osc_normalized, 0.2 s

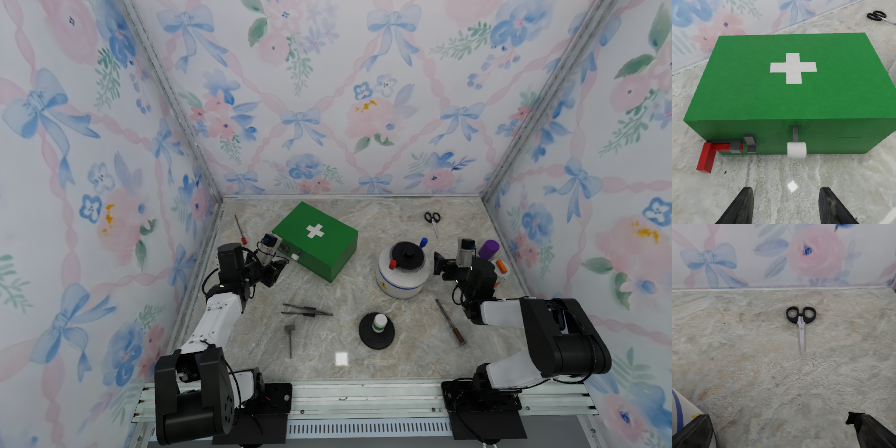R 393 -299 106, 94 3 -35, 3 -100 -3, 92. L 351 258 158, 71 -48 -51, -57 -82 -2, 44. Camera -94 95 902, 61 -2 -79, -1 -100 1

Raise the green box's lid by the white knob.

[0.000, 0.000, 0.000, 0.000, 0.000, 0.000, -1.00, 0.026, -0.056, -0.087, -0.005, 0.041, -0.029, 0.04]
